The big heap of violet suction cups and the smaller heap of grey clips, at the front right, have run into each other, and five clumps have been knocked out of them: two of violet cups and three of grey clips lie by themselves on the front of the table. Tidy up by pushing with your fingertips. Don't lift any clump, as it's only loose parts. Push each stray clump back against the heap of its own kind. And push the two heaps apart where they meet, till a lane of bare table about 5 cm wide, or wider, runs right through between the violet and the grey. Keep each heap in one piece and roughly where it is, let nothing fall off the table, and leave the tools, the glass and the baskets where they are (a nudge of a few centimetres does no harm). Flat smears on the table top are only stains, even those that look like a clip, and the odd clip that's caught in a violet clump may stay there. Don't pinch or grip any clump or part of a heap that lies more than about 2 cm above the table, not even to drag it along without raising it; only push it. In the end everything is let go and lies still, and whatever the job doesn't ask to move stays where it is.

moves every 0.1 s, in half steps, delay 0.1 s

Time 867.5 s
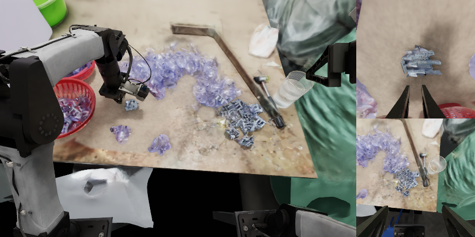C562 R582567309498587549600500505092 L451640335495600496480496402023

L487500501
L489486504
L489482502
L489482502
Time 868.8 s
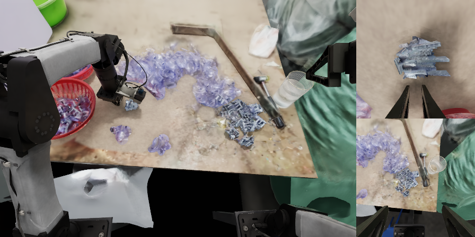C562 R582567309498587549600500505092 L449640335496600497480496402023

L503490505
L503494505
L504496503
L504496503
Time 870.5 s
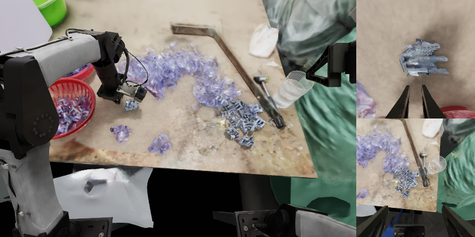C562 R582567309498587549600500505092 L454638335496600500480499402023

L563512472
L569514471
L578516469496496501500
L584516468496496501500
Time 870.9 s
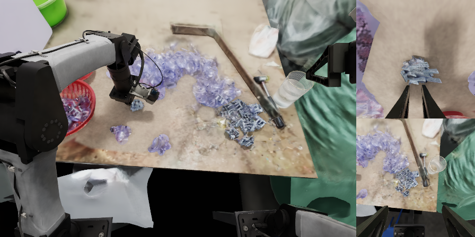C562 R582567309498587549600500505092 L464638333496600501479500402023

L586516471496494501500
L587516475496494501500
L587518475494494501500
L585528473491494502500
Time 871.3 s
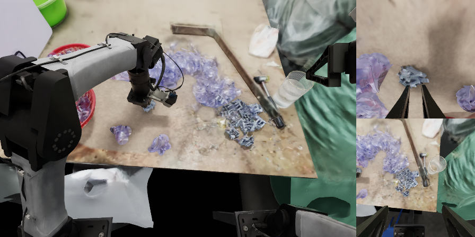C562 R582567309498587549600500505092 L480634331497600504479503402023

L584542470489494502500
L584548470489494504500
L584546470489494504500
L586544471489494504500
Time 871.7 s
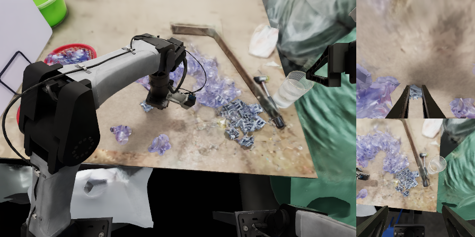C562 R582567309498587549600500505092 L494634328497600504479503402023

L586544471489494504500
L586546471489494504500
L586548471489496504500
L586548471491496504500
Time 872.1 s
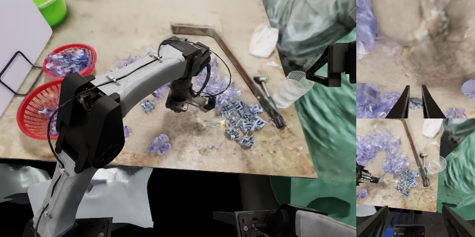C562 R582567309498587549600500505092 L509633325497600504479503402023

L586548471494496501500
L586548471498496498500
L584546470501496494500
L584546468502496490500
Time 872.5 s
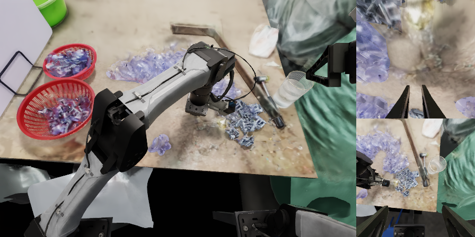C562 R582567309498587549600500505092 L524633321501600508479508403023

L577548471502496490500
L575550475502496490500
L560552478500496492500
L547554479497496493500
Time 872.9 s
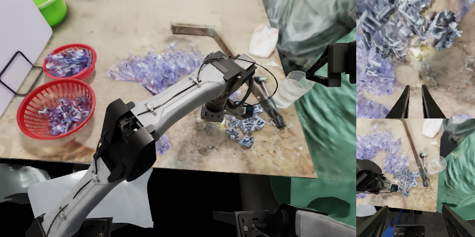C562 R582567309498587549600500505092 L537632319510598515481517403023

L528556481494496501500
L514558480491498506500
L492546488480500500500
L473534492471502494500
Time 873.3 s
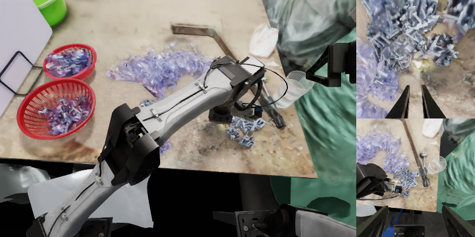C562 R582567309498587549600500505092 L542632318515598515482517403023

L458498487470496496500
L437464489475490501500
L433454476478472506500
L440454463480456506500
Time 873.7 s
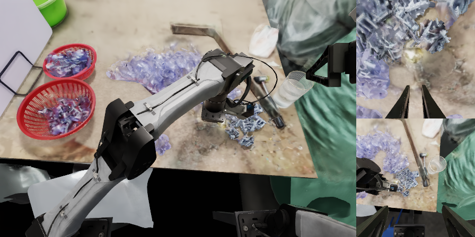C562 R582567309498587549600500505092 L532627315512599505490506401023

R485520505496510499492 L433478447483438503500
R467540510492522500492 L427508440484428501500
R441574518483540503481 L421520439488422498500
R428594522479558504484 L416520440490418498500
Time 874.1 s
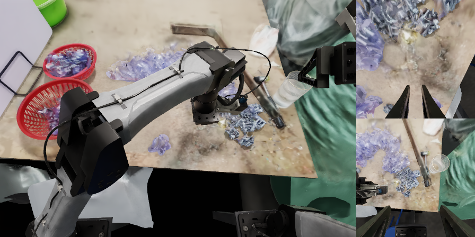C562 R576572310500589545600500501077 L523624307512599504518502402023

R423612527474574505476 L416520442492416498505
R424620529474584505483 L416520444494416499505
R424620531476588505477 L413522445494416501500
R422618533480590508484 L413522445496416501500
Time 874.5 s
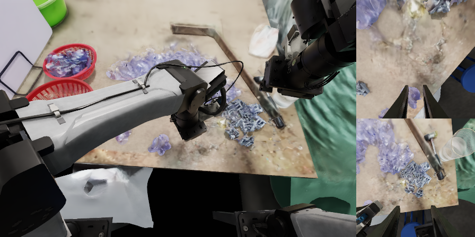C562 R560592315510596527596498472046 L511623297514599508554499416027

R418618532481590510476 L415522446498414502500
R414616531483588513483 L416524444498414502500
R410612532486586518479 L418528444499416504505
R402604537492584521486 L418532444499416504505
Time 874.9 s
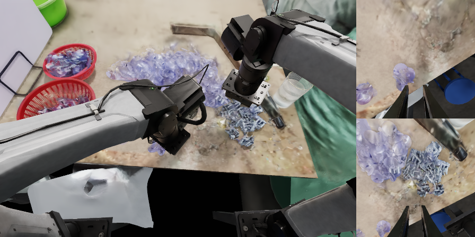C562 R547614319515599508577493437014 L498623289511598514584498445030

R416602532496568522486 L429562449499428504500
R432604523496554518493 L439590457499436504500
R460586508497534514500 L455600468496458507500
R479580492493520507500 L466592477496474511500
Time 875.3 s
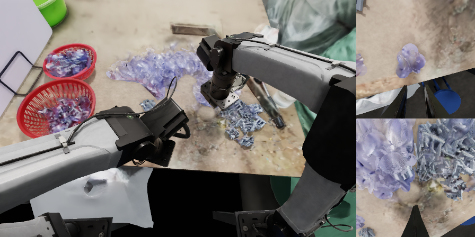C562 R536632325508600505556500417000 L491631283509598519597496476032

R491562484493510503500 L476564487496488509500
R492550488494506501500 L476550487495494513500
R495542487494504501500 L477544485493496513500
R492542490 L479542485493498513500
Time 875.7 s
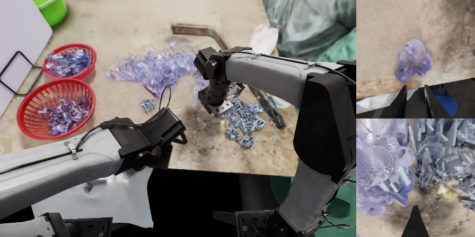C562 R536639325507600504553500415000 L491633283509597521598495479032

R494534489 L479542485493500513500
R494524489 L479542485493500513500
R494516489 L480534486494500511500
R494514491 L489518494496500507500
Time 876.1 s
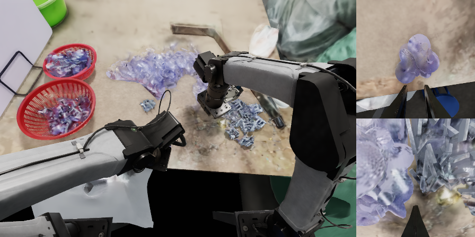C562 R536640324507600503553499415000 L488638282505598518598499480032

R494514491 L496508497
R494512491 L500504500
R494512491
R494512491
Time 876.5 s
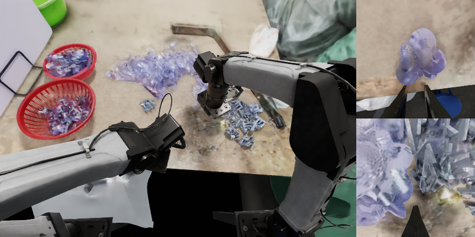C562 R536641324507600503552499415000 L488639281503598517598501479032

R496512491
R496512491
R498512491
R498512491
R498512491
R498512491
R498512491
R498512491
R498496491 L507500518
R498482491 L514502533500498498500
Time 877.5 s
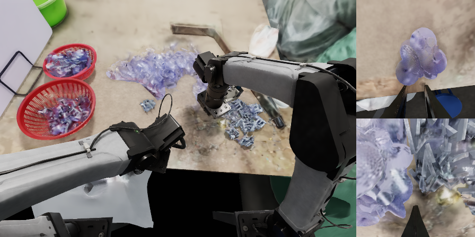C562 R536641324507600503552499414000 L488639281502599517598501480032

R510482502 L520498551
R521484515 L524490564505498495500
R534486532 L523488578503500495500
R545488540 L523488588
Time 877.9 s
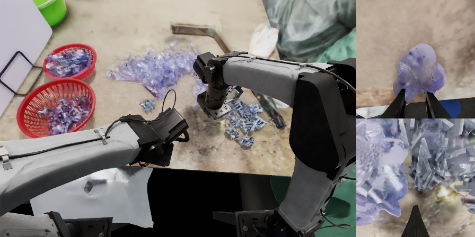C562 R537641323506600500552497415000 L490641288501599517598502482032

R553488548 L524486599
R555490548505496497500 L522486599
R541490539505496497500 L521488596
R530490531505496495500 L521488596
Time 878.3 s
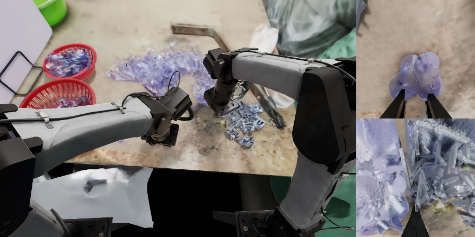C562 R542641327505600499552497414000 L494640304502598518598501483032

R521490525505498495540 L521488596
R521488525505498495540 L521490598
R519490526507498495540 L519490598
R514490530507498495525 L519490598
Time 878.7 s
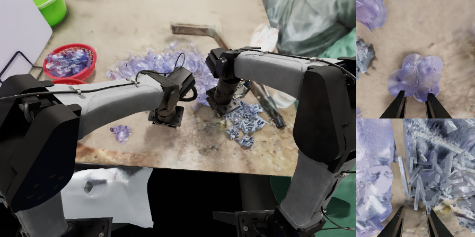C562 R544640327506600498553496415054 L498640321501599517598502482032

R513492527507500497516 L519488598
R510492522507500497500 L518490600
R507492516507502497500 L515492595
R505492513505502497500 L514492591
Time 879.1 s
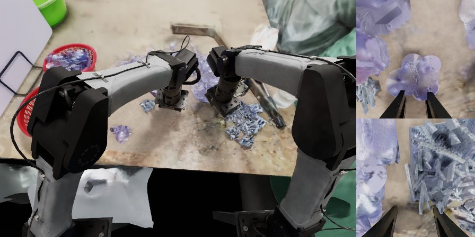C562 R545640329506600500554496416063 L502640336501599517598502482032

R502492511 L509492573
R501492506 L508492561
R506494501502500500460 L504492542
R510496500500500502460 L500494531
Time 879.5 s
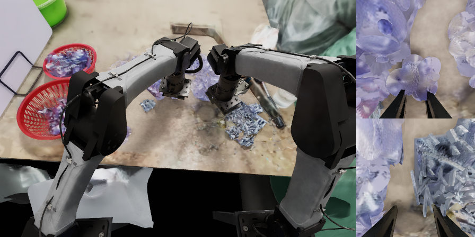C562 R546640332508600503553498415033 L504640344502598517598501481032

R520496500498500502460 L491480502
R524496503497498504476 L487466483
R527496508497496504492 L472430457500500498500
R527498510495496503500 L463384441
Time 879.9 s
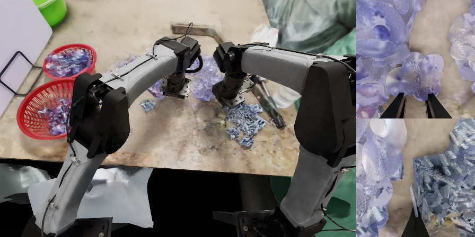C562 R551639334508600504551499414000 L502640341500599514598503481032

R518500500495494503500 L441386420507494493500
R509506486493494503500 L418408403510490492500
R501506476491494502531 L396446389506486493500
R496508471491494502531 L385472386503484496500
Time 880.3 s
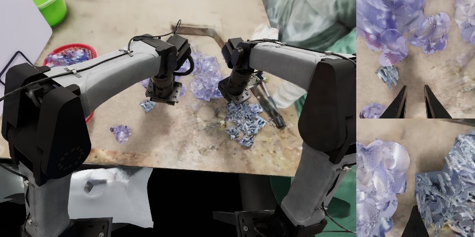C562 R555639337508600505551500414013 L491628325501599516599501483032

R496508469491494502518 L378482387503482496500
R497508465491496504500 L382480388503482496500
R499508463491496504500 L386478391505482495500
R500504461491496504500 L389482393505484495500
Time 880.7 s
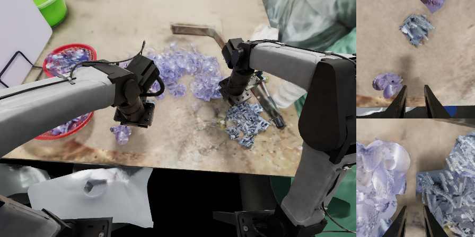C562 R555639336508600505552500414030 L470628304500599515600502492032

R497500465493496505500 L412518414505486497500
R493498466493496505500 L434554435505490497500
R492496468495498505500 L461568461
R492494470495498505500 L475564474
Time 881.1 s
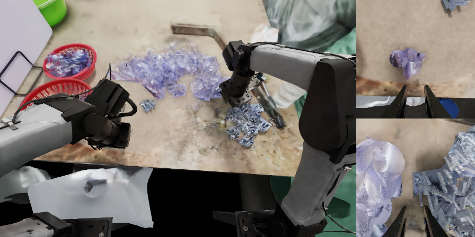C562 R556640336509600504552499414030 L458635292499599517600501499032

R492494470495498505500 L489530494
R492492470493498505500 L491516494
R491492476495498505500 L491508494
R491492486 L491506496
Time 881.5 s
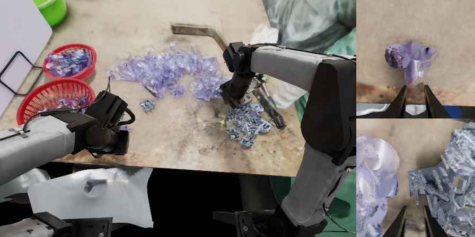C562 R556640334508600503552498414030 L458638292500598519600500499032

R492494488 L491506494
R493496494 L491504494
R495500497 L495502497
hold
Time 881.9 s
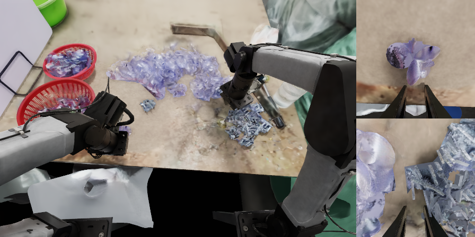C562 R555639332506600502552498415030 L457639291499598518600501499032

hold
hold
hold
hold
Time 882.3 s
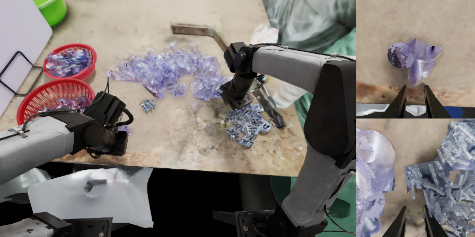C562 R555639332506600502552499415030 L457639291499598518600501499032

R494500521500500498470 L501500515
R487500542500500498470 L500502531
R504500562502500500491 L500502547
R526512563 L505494562502504498500
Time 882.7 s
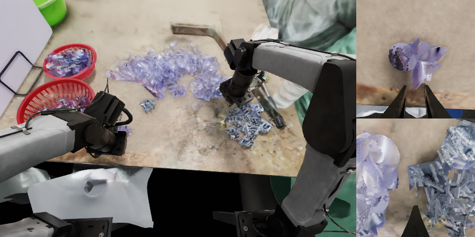C562 R554637337506600504552500415000 L456641292499599515600501500032

R548520547 L510488582507504497500
R562520546 L510488602511502498500
R548520536 L511488625515500499500
R500500500500500500500 L500500500500500500500
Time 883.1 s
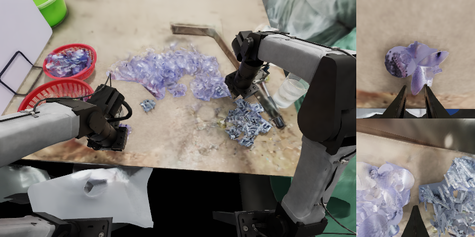C562 R562637343506600503551500414000 L456641294500600508600500497032

R500500500 L500500500
L496500469
R501500504 L497500473
R501498506 L500500482
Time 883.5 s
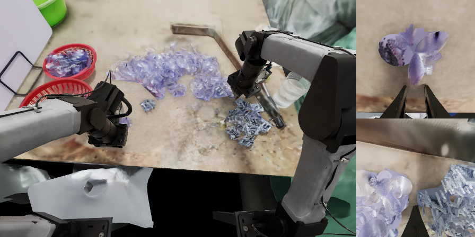C562 R563637342506600502552499414000 L455641295501600510600499497032

R501500506 L500500488
R501500506 L502500488
R500504510 L502490488
R497508514 L500480490
R501512516 L501482513
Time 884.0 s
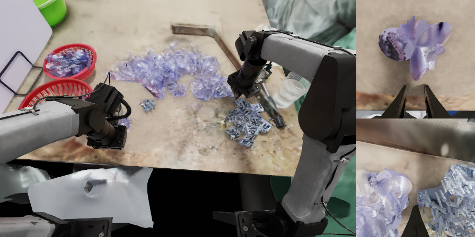C562 R563637342506600502552499414000 L455641293500600507600500497032

R503518517 L504486540506502501500
R505518515 L506488558506502501500
R505520513 L508490571506502501500
R505520513500500500540 L503490582506502501500
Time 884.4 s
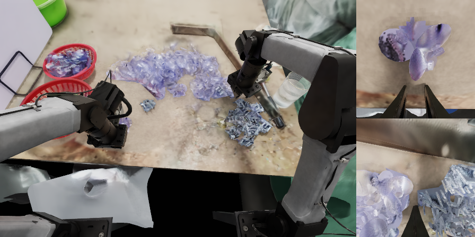C562 R563637342506600502552499414000 L456640297500600507600500496032

R505520513500500500540 L502490590
R503520513500502500540 L502488600
R503520513500500500536 L502490607506502501500
R503520513500500500526 L501490613506500501500
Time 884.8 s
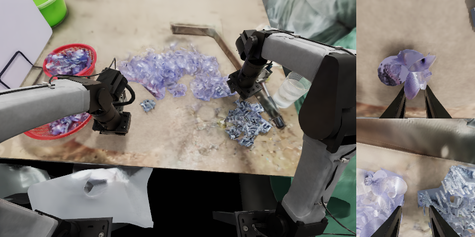C562 R563636343505600504552500414066 L457640309500600506600500496032

R503522505496500499509 L499492612506500501500
R506522501 L499492612508500502500
R506522499 L500492610508500502500
R506520499 L500494608506502501500
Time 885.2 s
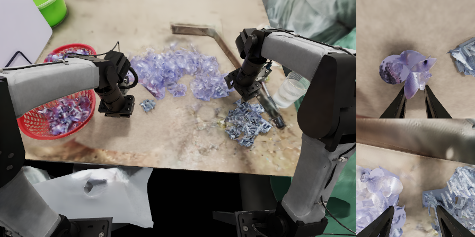C562 R563636344505600504552501415074 L458640326500600507600500496032

R506520499 L498494608
R504516499496502499495 L497496602
R505514497496502499495 L499496596506500501500
R499490494 L498498579
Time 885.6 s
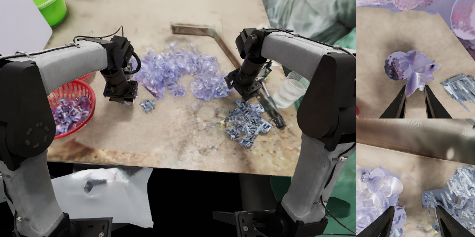C562 R563636344505600504552500415071 L458639338500600507600500496032

R494468489 L496498567
R496426479501492496500 L496500550
R497388475507484493500 L495500542
R518360463517464489505 L493488515
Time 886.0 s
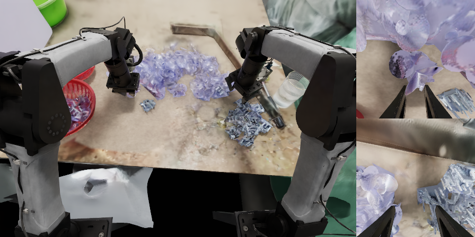C562 R563634340506600496553493416070 L459639344500600507600500496032

R533336460530448486505 L491474494
R548338445532434482506 L491448482502510502500
R558360426527430479500 L495418476504522501500
R566382418521428476506 L502412490508544500500
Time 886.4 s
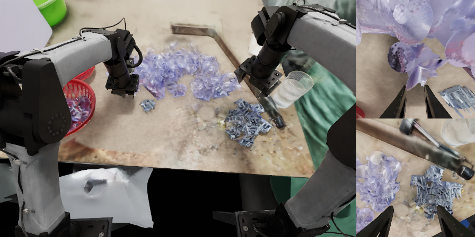C562 R569609332510598516577502436078 L458635339499600503600501490032

R568388418521426478505 L509424498509560498500
R565386422524424481507 L512448500504574499500
R561386421526422483505 L517460506502580498500
R552392417525422487506 L521460515507584497500
